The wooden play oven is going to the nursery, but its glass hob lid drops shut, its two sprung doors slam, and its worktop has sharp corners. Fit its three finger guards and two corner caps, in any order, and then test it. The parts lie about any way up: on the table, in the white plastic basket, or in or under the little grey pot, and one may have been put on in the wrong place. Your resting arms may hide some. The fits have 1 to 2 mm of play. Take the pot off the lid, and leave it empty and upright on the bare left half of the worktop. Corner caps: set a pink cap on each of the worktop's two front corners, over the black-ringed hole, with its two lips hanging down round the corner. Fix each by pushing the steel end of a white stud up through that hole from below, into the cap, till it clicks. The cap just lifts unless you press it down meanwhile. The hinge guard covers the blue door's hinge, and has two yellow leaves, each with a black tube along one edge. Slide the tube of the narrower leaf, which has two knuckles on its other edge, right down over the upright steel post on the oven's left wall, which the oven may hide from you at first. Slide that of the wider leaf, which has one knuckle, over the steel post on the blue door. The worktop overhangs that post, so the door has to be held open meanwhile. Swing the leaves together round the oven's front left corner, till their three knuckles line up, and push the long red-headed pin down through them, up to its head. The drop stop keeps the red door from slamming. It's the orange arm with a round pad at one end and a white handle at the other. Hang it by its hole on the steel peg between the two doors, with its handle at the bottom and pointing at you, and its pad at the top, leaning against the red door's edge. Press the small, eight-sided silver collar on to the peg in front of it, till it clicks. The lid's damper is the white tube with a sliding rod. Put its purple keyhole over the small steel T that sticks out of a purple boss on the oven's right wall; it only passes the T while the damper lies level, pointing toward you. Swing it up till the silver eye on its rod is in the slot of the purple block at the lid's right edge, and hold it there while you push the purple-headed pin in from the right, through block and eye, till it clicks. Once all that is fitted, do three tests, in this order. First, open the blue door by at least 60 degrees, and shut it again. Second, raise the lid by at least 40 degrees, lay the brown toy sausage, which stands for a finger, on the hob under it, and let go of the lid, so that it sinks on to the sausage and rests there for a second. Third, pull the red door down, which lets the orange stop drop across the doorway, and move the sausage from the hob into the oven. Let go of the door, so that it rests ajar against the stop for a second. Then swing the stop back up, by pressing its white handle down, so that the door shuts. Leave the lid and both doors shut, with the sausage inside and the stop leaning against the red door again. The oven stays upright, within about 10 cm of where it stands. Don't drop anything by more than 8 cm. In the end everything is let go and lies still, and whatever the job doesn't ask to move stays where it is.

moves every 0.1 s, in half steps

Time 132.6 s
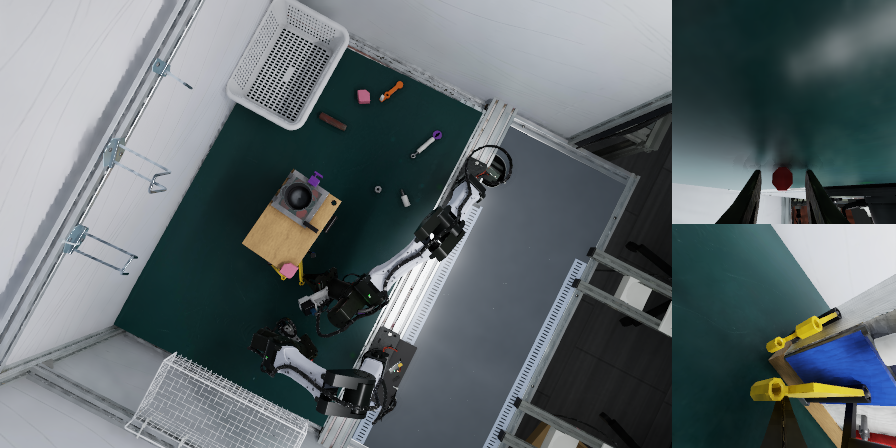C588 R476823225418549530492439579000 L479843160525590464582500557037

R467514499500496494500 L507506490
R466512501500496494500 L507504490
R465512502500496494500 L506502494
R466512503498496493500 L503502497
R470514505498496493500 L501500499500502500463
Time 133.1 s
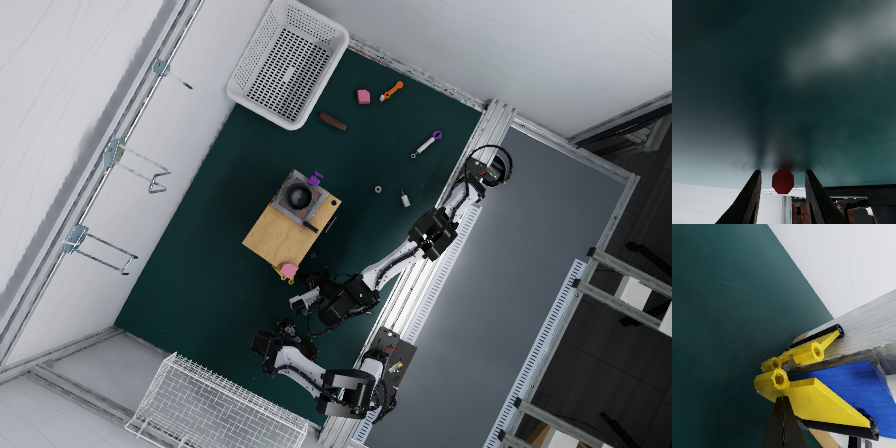C588 R470823225418549530492438578000 L480844159526589463582500557037

R472514506497496494500 L501500499500500500463
R475516506497496494500 L499500501500500500483
R477514506499496496500 L499500501501500501485
R479512505 L499500501501500501485
R480510503 L499500501501500501485
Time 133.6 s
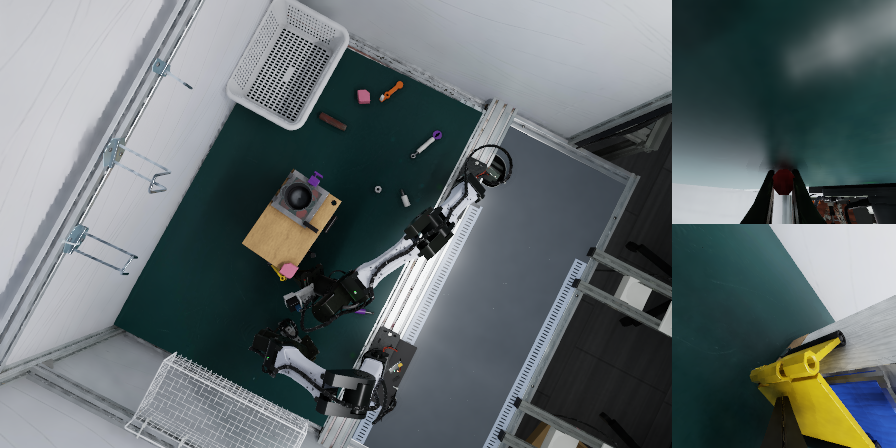C588 R466823228419550531491437578000 L480844159526589462583500556015

R482508499494496497500
R486508497494498497500
R489508495494498497500
R491510494
R494512500 L506462500500500497490
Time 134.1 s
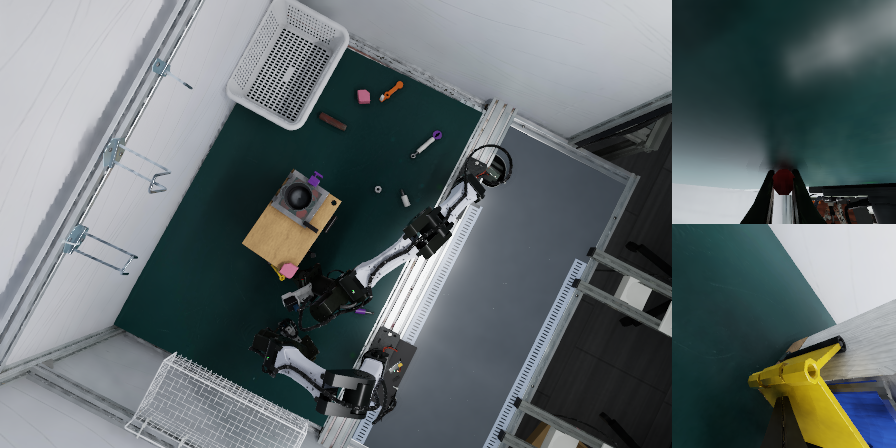C588 R465823228419550530491438578000 L480844159526589462583500556015

R496512501497500497500 L514424497498500493490
R518510481 L506428500500500497490
R539510460496498499500 L496446501500500503490
R539510463 L500472500
R532508470 L506484500
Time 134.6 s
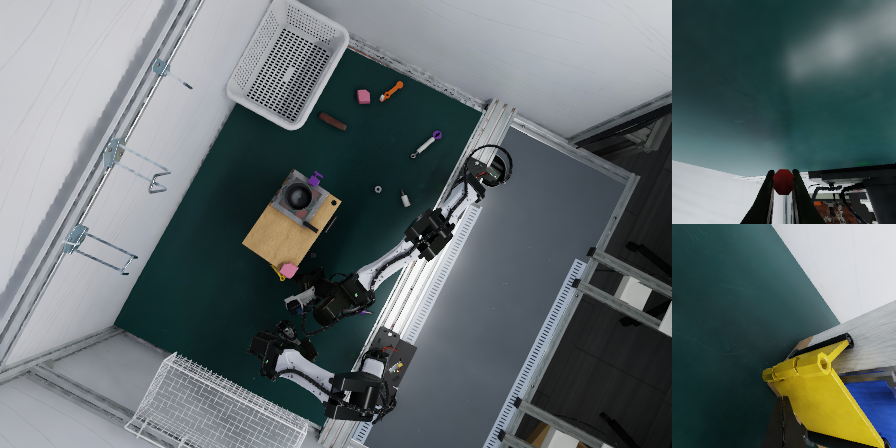C588 R468824224419551528490440579000 L479837159524589463583501556015

R520506488 L503484500
R510504504 L504484499
R509504508 L503484500
R509504508 L503484500
R507502507 L501486501
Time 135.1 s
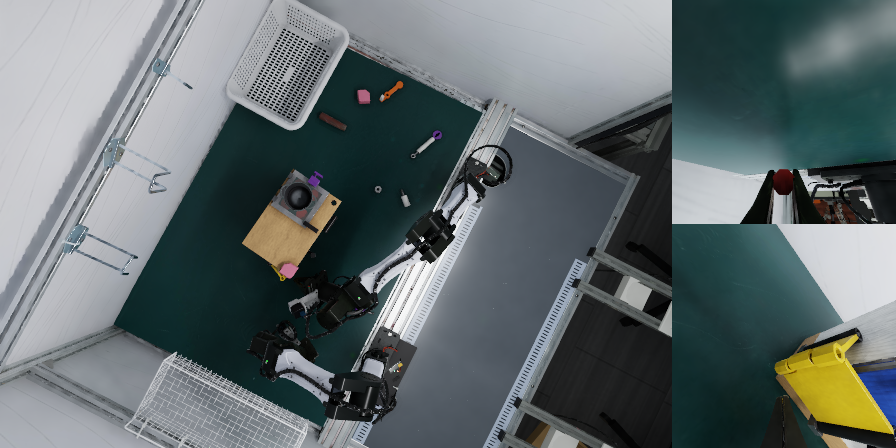C588 R469825222419551528489440579000 L480836159525589462583500556015

R504496504 L501490501
R501492501 L501494501
R500490500 L500496500
R501490499
R500490497
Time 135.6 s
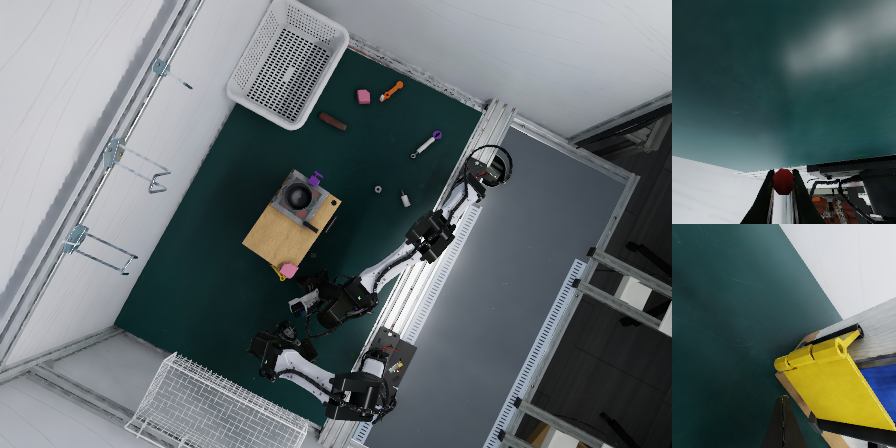C588 R470826223419552529489439579000 L480835159527589462583499556015

R499490499
R499490499
R499490499
R499490499
R499490499
R506478491486498512540 L492482520514498508490
R514466483472496520540 L485464541527496518490
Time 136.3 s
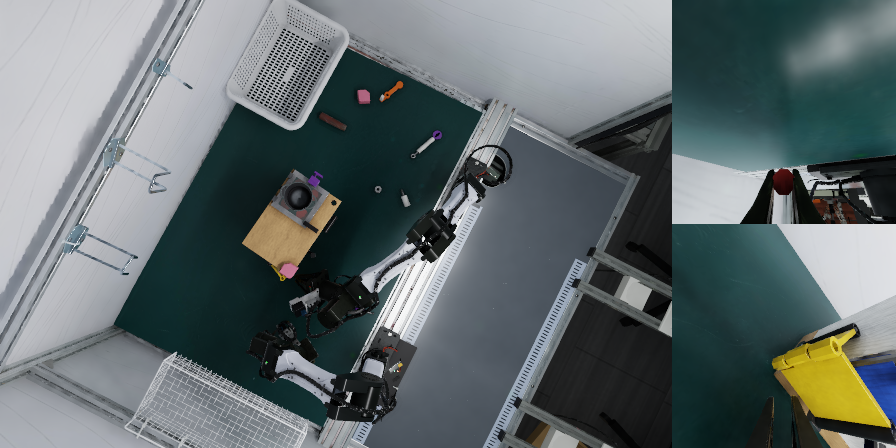C588 R471825224419551529490440579027 L479834159524590464583501556015

R538456484458494526536 L469434564543494533490
R552446475447490532511 L460416578554492542490
R572442469440484536505 L453406586559492546490
R579438465434480539500 L451406589560494547490
R575438475431476539500 L446404590560494547490
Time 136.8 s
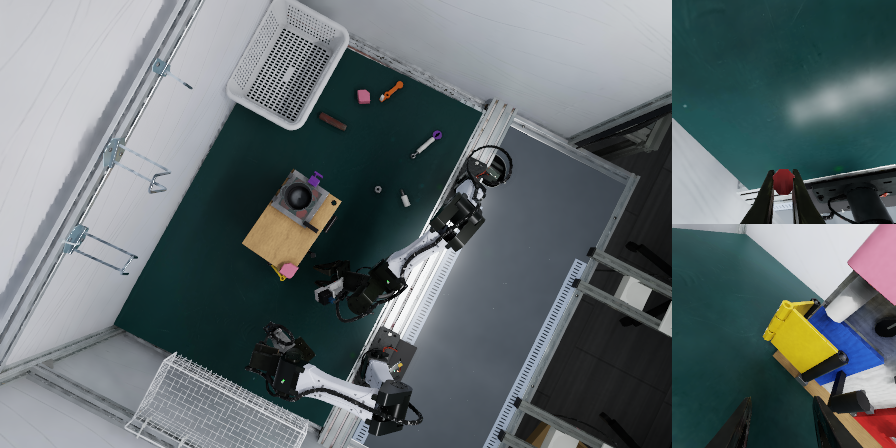C588 R487818227411543513494460591050 L471815171495600493579508561015

R568434482430472541500 L439402592562494551490
R552434495433472541500 L429394596563492556490
R542432502436470541500 L422386600565492560490
R531442508443472536500 L421382610568494563490
R526452517451474531500 L419380619570494565490
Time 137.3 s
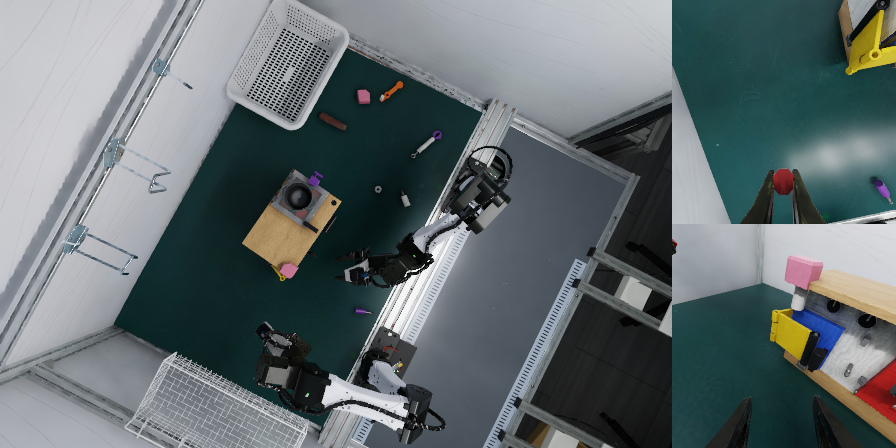C588 R500811232404527490487489599050 L462796186462589524572512568015

R513466518464482523500 L432396634572498561490
R507478513473486516500 L446418645572502555490
R501488499485488510500 L469452650566508544490
R500496494492490506500 L480468650561510537490
R498498490494492503500 L487478635553510532490
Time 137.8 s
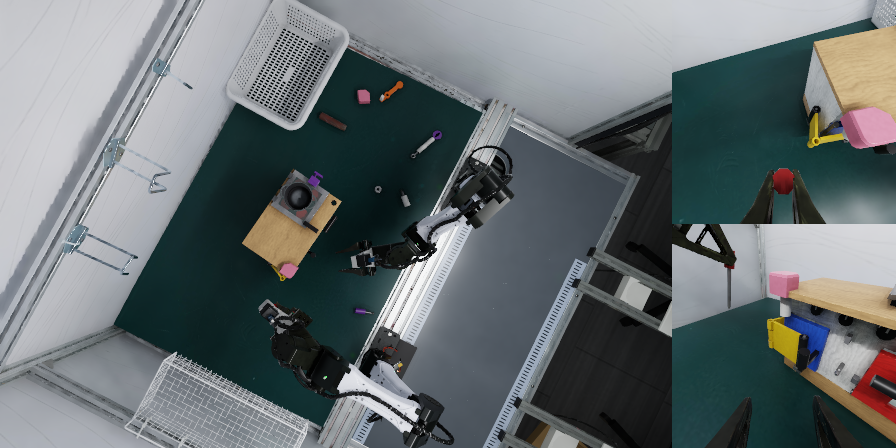C588 R502810236403520485484498599050 L459789208446568550572508569015

R498498490496494501500 L491480616546510528490
R497500492496494501500 L492484584534506522490
R497500492496494501500 L494494561524506515490
R497500492497494503500 L488492538517502511490
R498500493499494501500 L485492527513500510490
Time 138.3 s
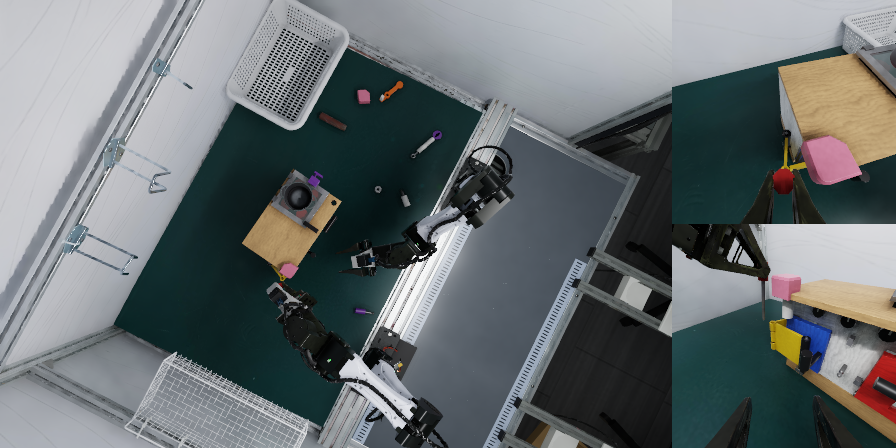C588 R502809236403519483483500598050 L462791222445556562576502565015

R499502496 L483490520511500508490
R500508497 L485494519510500507490
R499508499 L486496517509502506490
R500510500 L486496517509502506490
R499510501 L489496517507502507490
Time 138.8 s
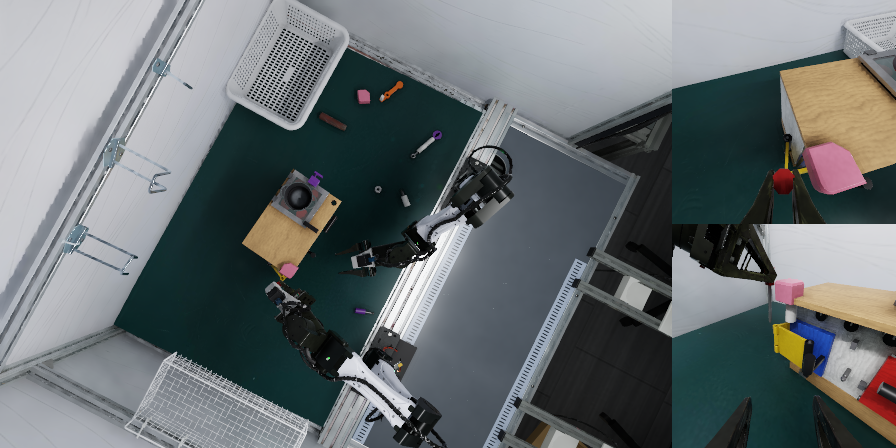C588 R501808235403518481481501598050 L461792223444555562576502566015

R500510503 L493490513507502507490
R501510501 L495486511507502507490
R500508500 L496486507504502504490
R500504500 L499492504
hold
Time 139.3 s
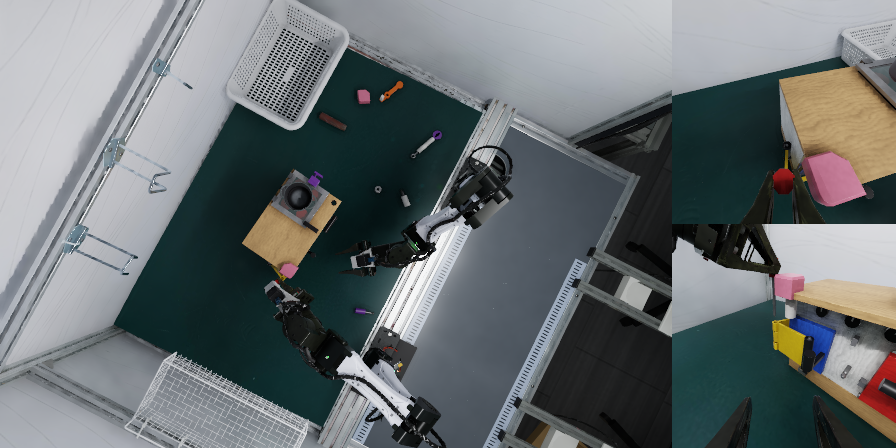C588 R501809235404519481481500598050 L460790225443551564576502565015

hold
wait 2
L499504501
L499510504
L500510503
L501508501
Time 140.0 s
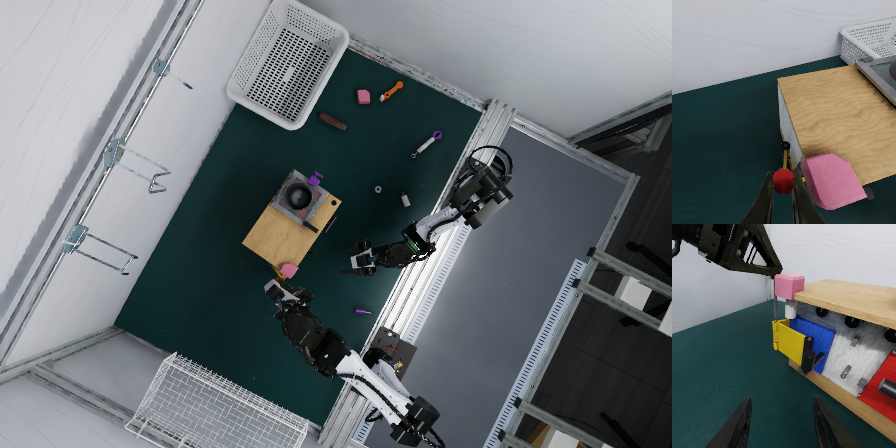C588 R501809235404519481481500598050 L460791225444552565576502565015

L501506499
L501508499
L501506499
L501506499
L500510500
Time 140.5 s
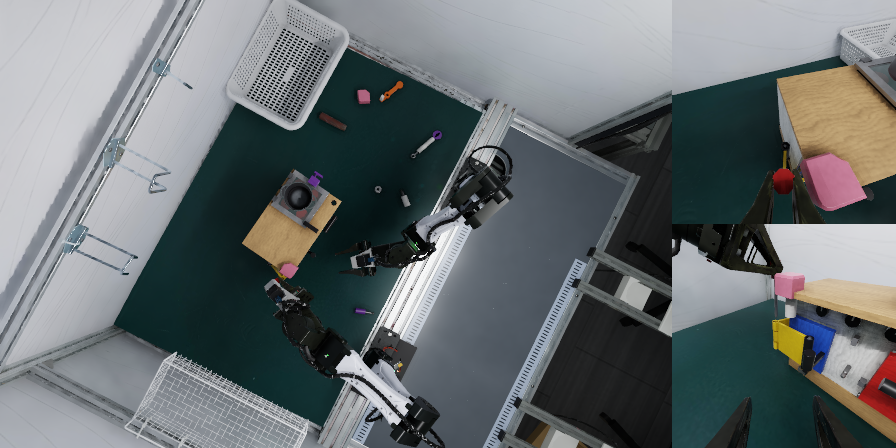C588 R501810235404519481481500598050 L460791225444552565576502564015

L499512499
L497514500
L497514500
L497516500
L499518499
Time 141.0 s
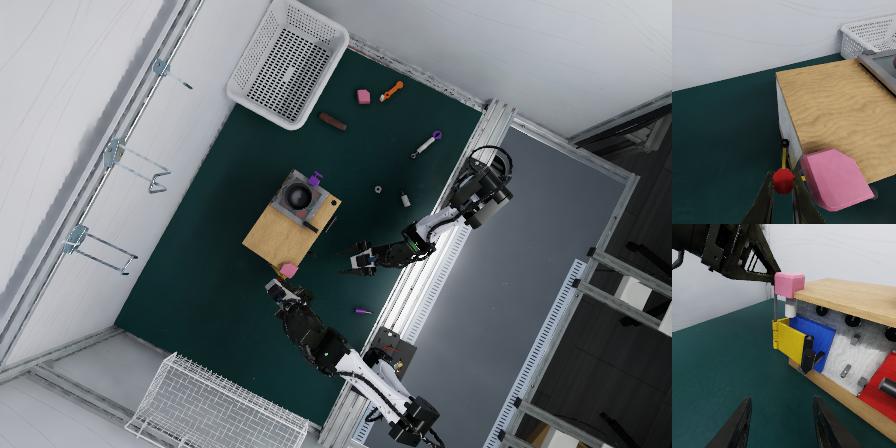C588 R501810235404519481481500598050 L460794225444552565577502564015

L499516499
L497508500
L497502500
L496500499
L496500499
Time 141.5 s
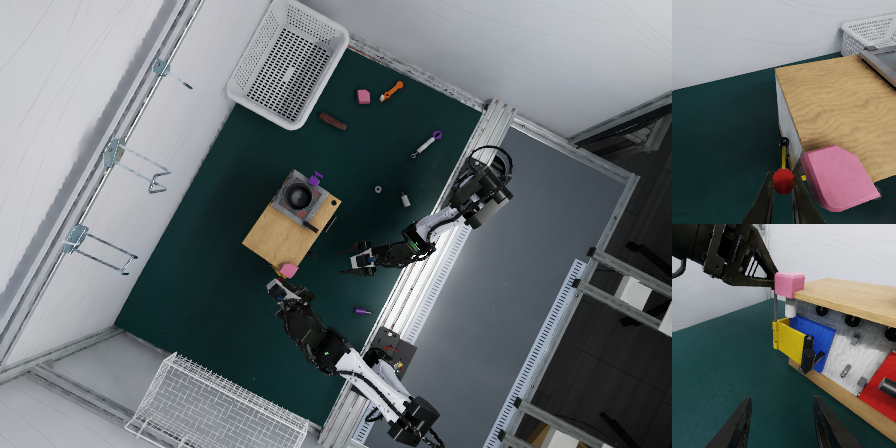C588 R501810235404519481481500598050 L460796225444552565577502564015

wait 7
L497500500
L496502501
L494504503
L493504502
L496508501
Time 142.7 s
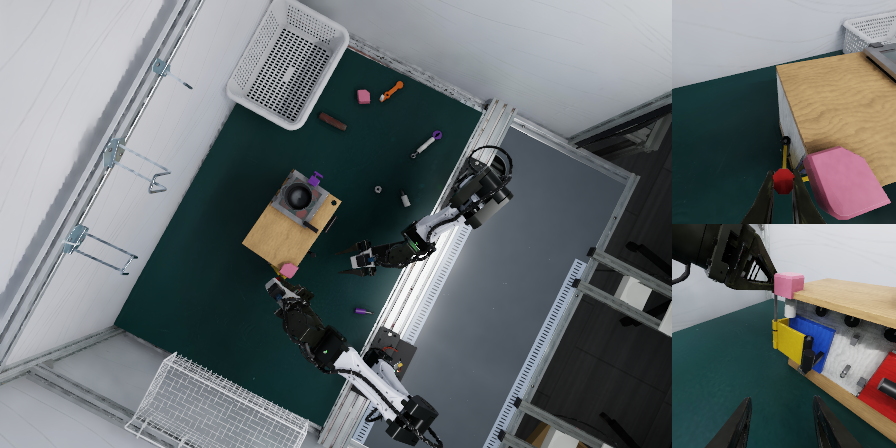C588 R501809235404519481481500598050 L460797226444553564576502565015

L497510503503500503490
L497514503
L497514503
L496514504
L496516504
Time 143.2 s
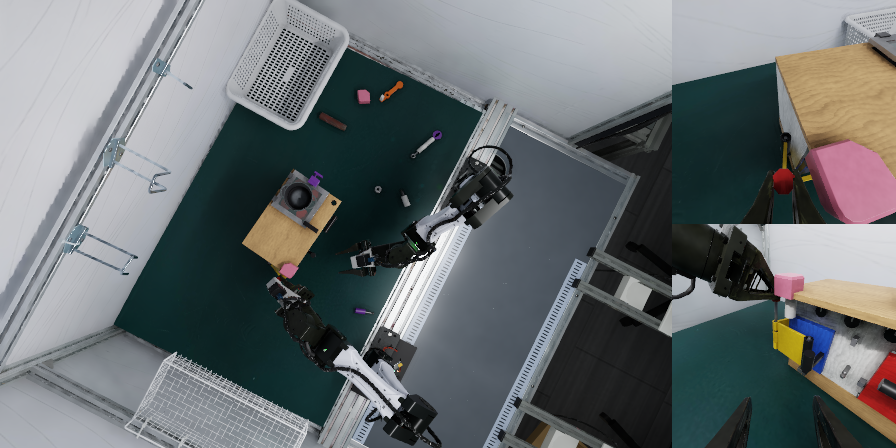C588 R501809235404519481481500598050 L460801226444553564576502565015

L496520504
L496520504504500504490
L497520503504500504490
L497520503504500504490
L497518503
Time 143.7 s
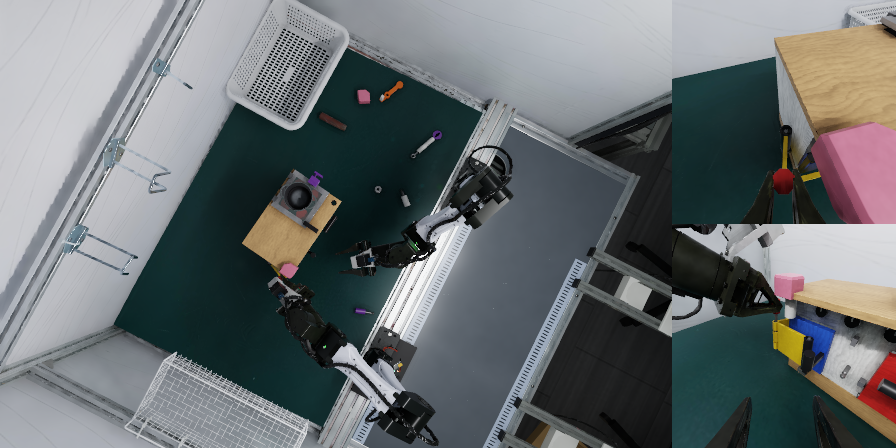C588 R501809235404519481481500598050 L460807225444552564576502565015

L499516504
L499510504
L499508501
L499508501501500501490
L500512500
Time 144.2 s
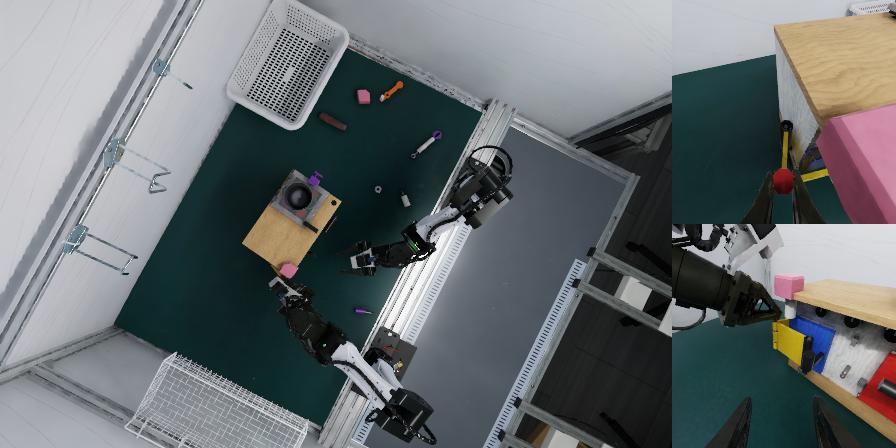C588 R501809235404519481481500598050 L460810225444552564576502565015

L501516501501502499490
L500512500
L501506501
L503504500
L503504500
L501504501
L501504501
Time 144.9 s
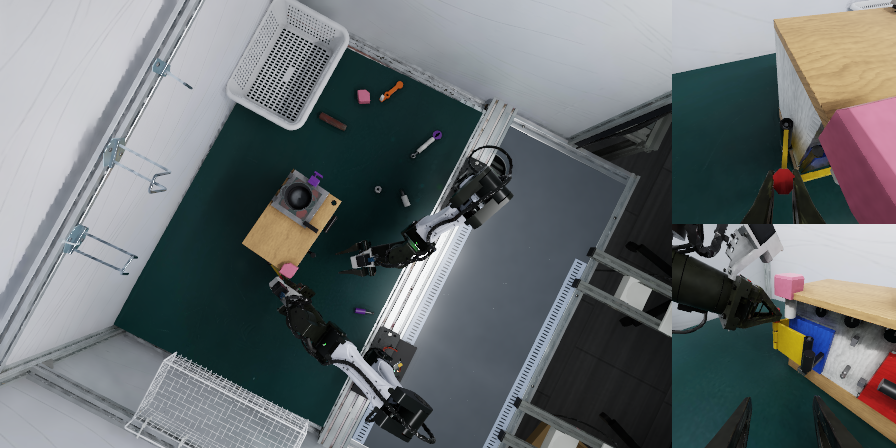C588 R501809235404519481481500598050 L460811225444552564576502565015

L503504503
L501504501
L501504501
L503504503
L503504503
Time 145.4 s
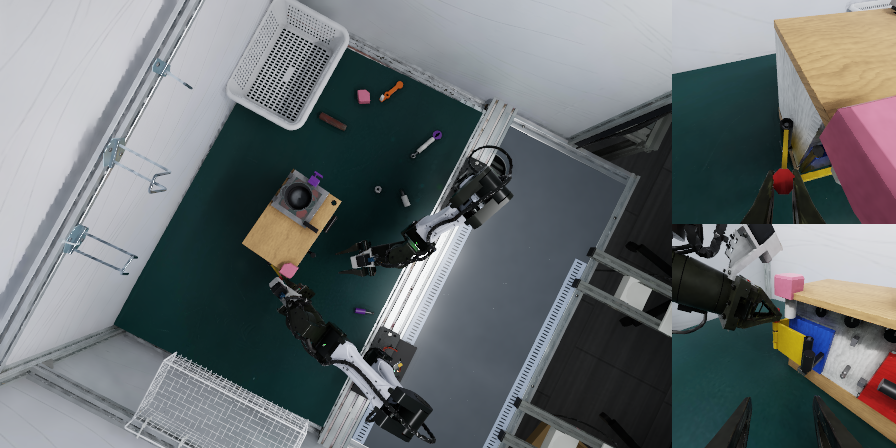C588 R501809235404519481481500598050 L460811225444551565576502565015

L503504503
L503504503
L501504501
R501508501500500497500 L501504501499500499514
R503518500503500494500 L501504501499500499512
R509520511508500483540 L520502486496502496510
R515522522514500474540 L533492465494500494500
R520504536515502467524 L546480455494504494500
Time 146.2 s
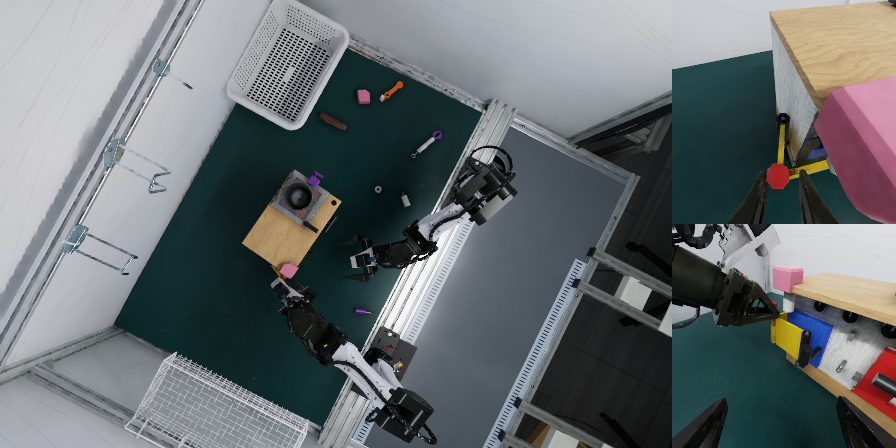C588 R502810236404524482481498598089 L461812225445553565577501564027

R522490546515502462500 L549466455499506499500
R522484552515502459500 L546468455501514501514
R526488553515500456500 L547478457501524501514
R532496553516500452500 L547482445501528501508
R536502555516498449500 L550478440503532503500
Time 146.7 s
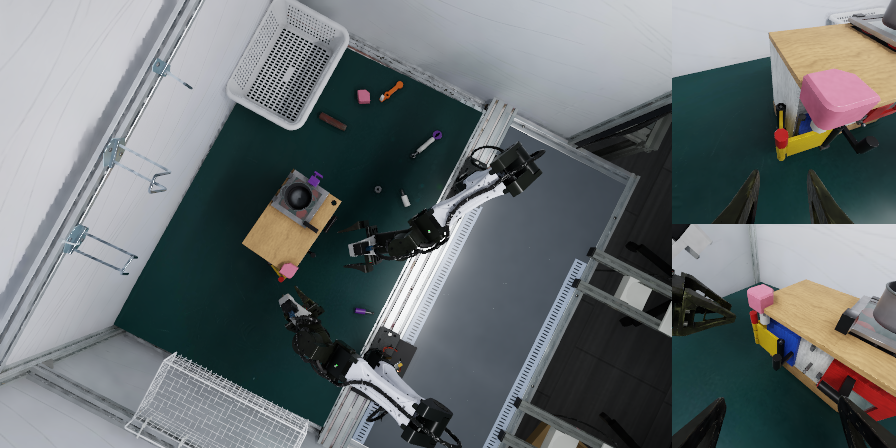C588 R504795247409539487485496599091 L467804215449548572581500558040

R538496556516498446500 L544476440504528504500
R539492557516496446500 L540478447504524507500
R517478566510496449500 L530486463501518504500
R498470574506496450500 L524490473500512503500
R462484588502496452500 L518494484499508501500
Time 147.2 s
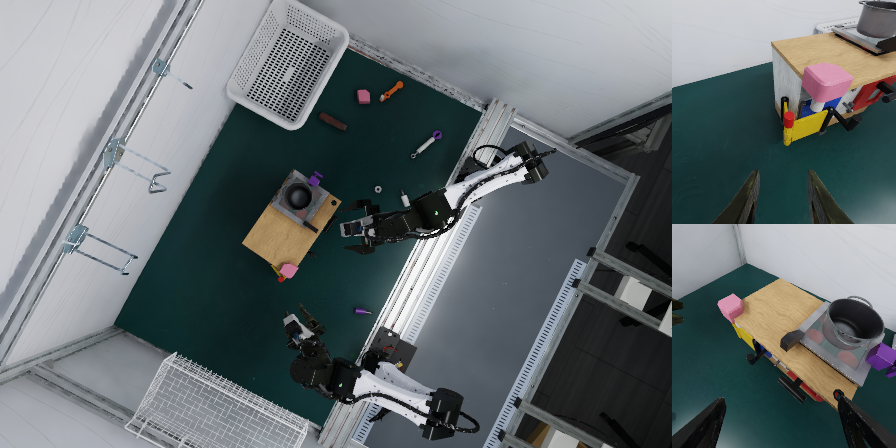C588 R503779261417555492488497599091 L470800205453544577586500552040

R432508590501492450500 L513492490
R419544583501492453500 L510490496
R419556572498494459500 L507490496
R440546548498494470500 L507488496
R451528533495496482500 L506490494
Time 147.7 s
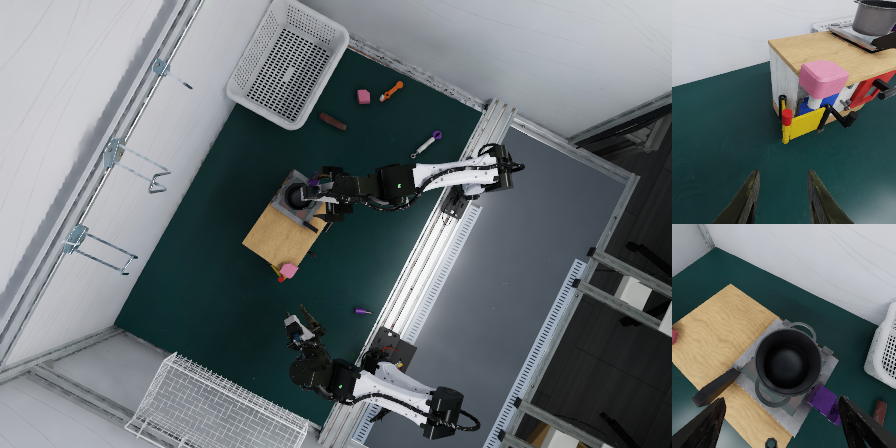C588 R485777280427568496494499600091 L471800205455544578586500550040

R476524513498494487500 L506490494
R490526502497494489500 L506488494
R498532493498494487500 L504488496
R498532493497494489500 L501486499
R497532494498494490500 L500488500
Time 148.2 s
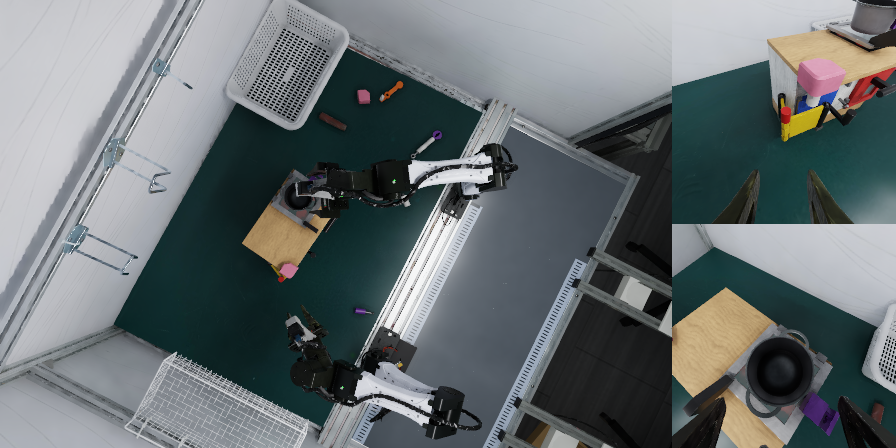C588 R483776282428569495493499600091 L471800204455544577587501550040

R496532496498494490500 L499492501
R497528497500496492500 L499496501
R499520499498498493500 L499498501
R500508500
R500500500
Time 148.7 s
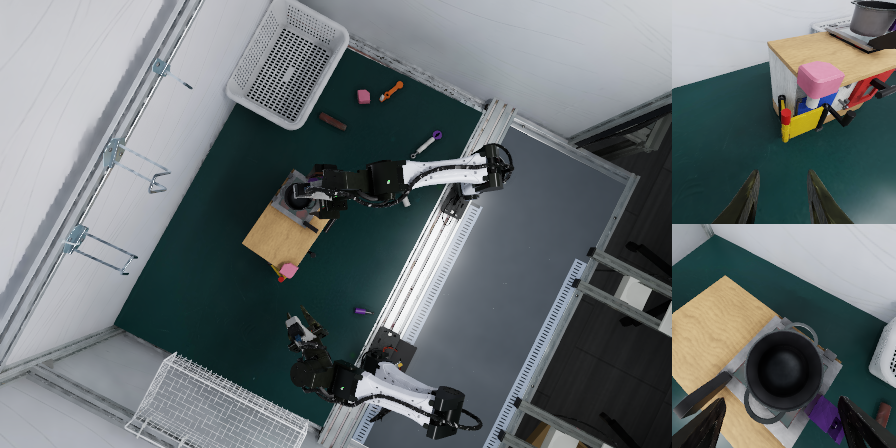C588 R483780281431572493491500600091 L471799204455544577587501550040

hold
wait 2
R476508499500502506500
R453520499500506508500
R439538497502506507500
R436550497501506504500
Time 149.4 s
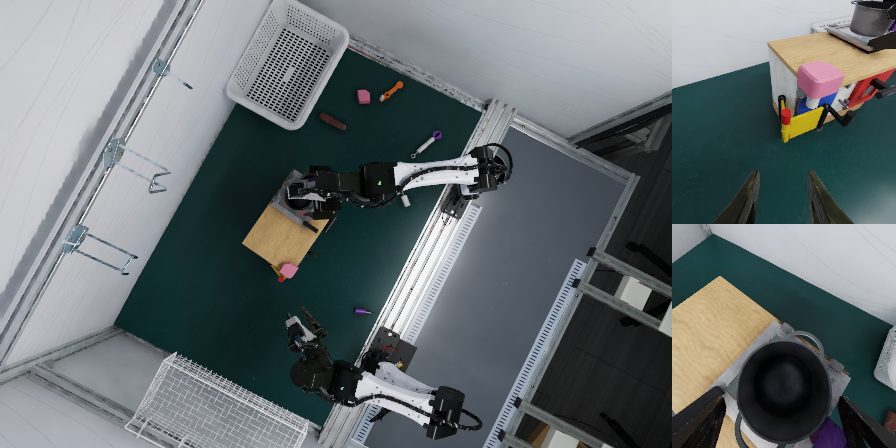C588 R478785281431572493491501600091 L471799204455544577587501550040

R458534498500506503500
R476510499501506504500
R490492499500504506500
R494492497
R494492500
R493492499
R493492499
R494492497
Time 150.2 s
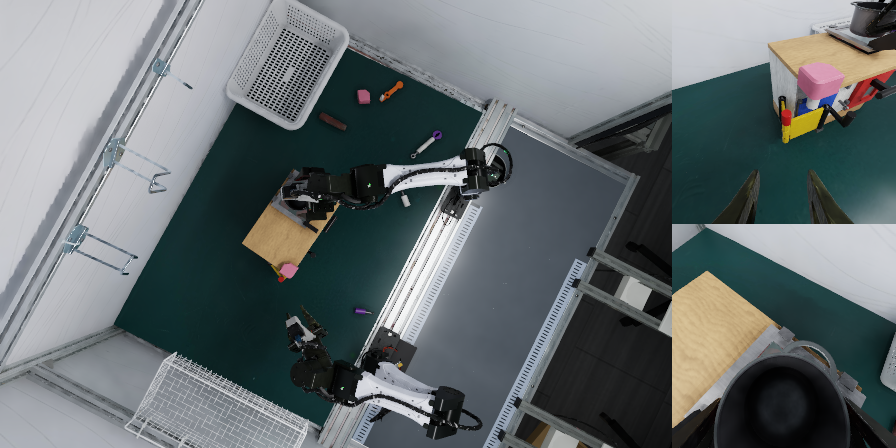C588 R474789281432573494492500600092 L471799204454544578587502550040

R494492500
R496494501
R499496499500502503460
R500498497500500500460
R500500497500500500460
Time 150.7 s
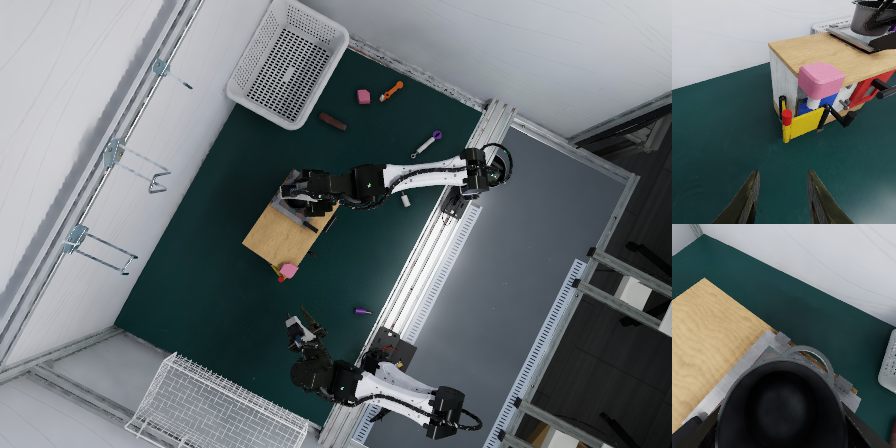C588 R473788282430571495493500600076 L471799204454544577586502550040

R501500496500500500460
R501500496500500500460
R501476499
R503450500
R501454501
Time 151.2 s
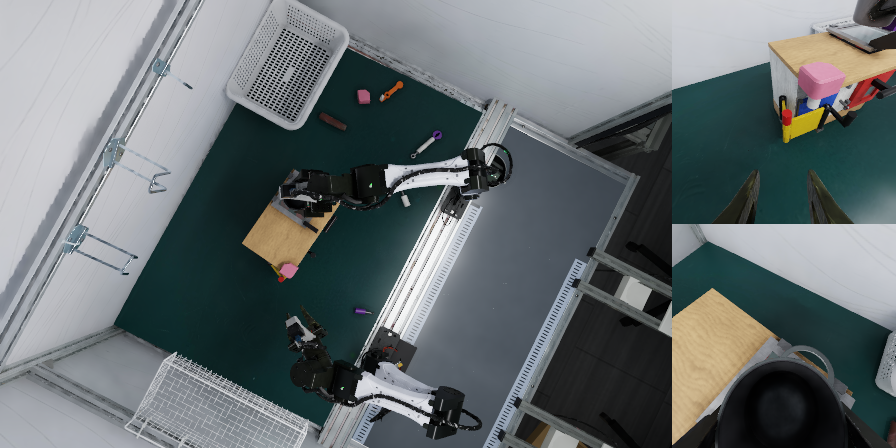C588 R473782281428569495493500600076 L471799204454544577586502550040

R506480503
R511518503500500489490
R511530503501500487490
R509524503501500490490
R507522501501500490490
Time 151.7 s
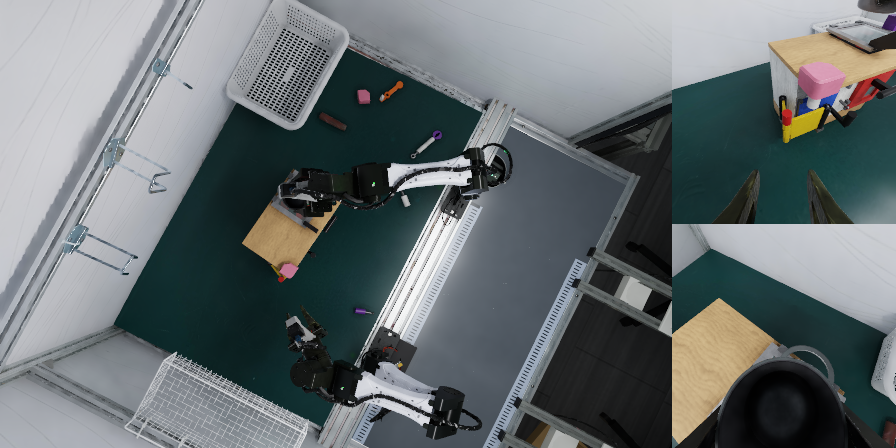C588 R473780281428570495493500600076 L471799204454544577586502550040

R506518503501500493490
R504512501
hold
hold
hold
R487506476500498497490
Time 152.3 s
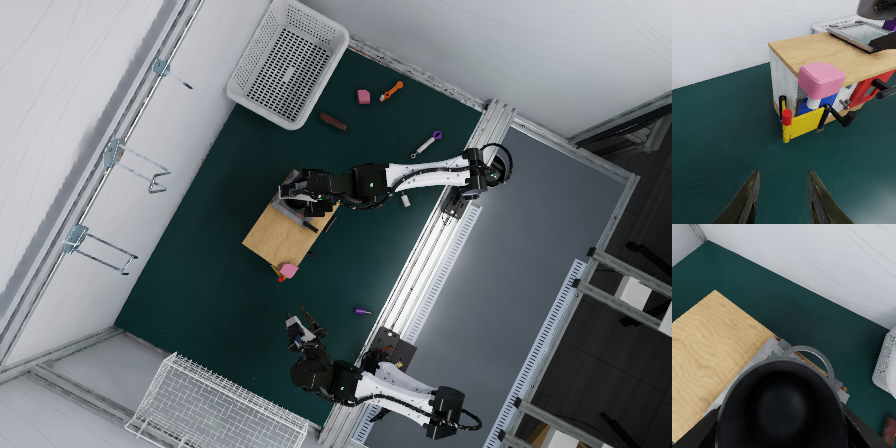C588 R474782281430571495493500600076 L471799204454544577586502550040

R474514452500498494490
R452518412500492492490
R440524384500490492490
R434514384500488497490
R436506396499490501490
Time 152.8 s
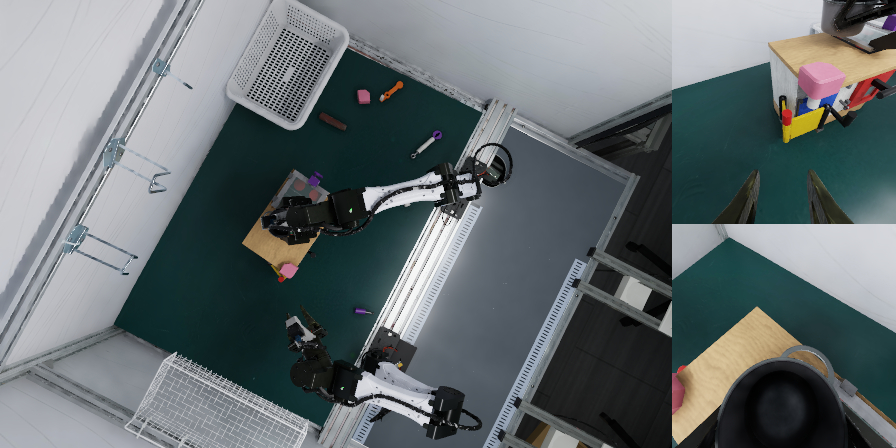C588 R462785261432573490485500599076 L471799204454544577586502550040

R452508434499496504490
R465514467497500509490
R493532493500502500490
R499538501500502497490
R500512503
